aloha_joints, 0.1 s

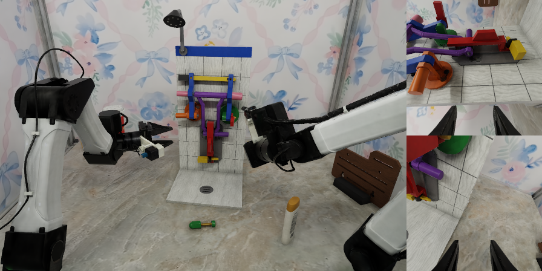R joints 38 71 35 5 35 -2, 331 -158 159, 90 0 -44, 15 -94 32, 37. L joints -5 119 56 62 64 94, 445 111 152, 35 -94 -1, 4 2 -100, 43. Camera -317 18 484, 92 -2 -40, -2 -100 1
[-0.095, 2.086, 0.985, 1.073, 1.118, 1.646, 0.47, 0.669, 1.241, 0.603, 0.096, 0.603, -0.029, 0.41]

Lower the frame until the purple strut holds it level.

[-0.072, 1.929, 1.003, 0.885, 1.142, 1.620, 0.47, 0.533, 1.085, 0.656, -0.272, 0.416, -0.040, 0.41]
